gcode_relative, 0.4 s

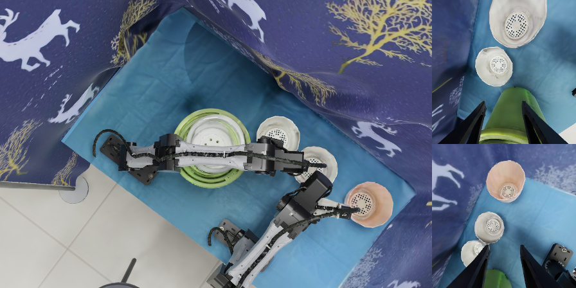R 233 -305 238, 34 -34 -87, -89 -42 -18, 50. L 267 -119 195, 26 -2 -96, -90 -38 -23, 58. Camera 72 -69 1690, 8 6 -99, 59 -80 0

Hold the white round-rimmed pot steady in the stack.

T1 G91 G1 X0.0 Y0.0 Z0.0 A0.0 B0.0 C0.0 S49.6
T2 G91 G1 X0.8 Y-0.8 Z-1.9 A0.3 B-0.2 C0.3 S59.6
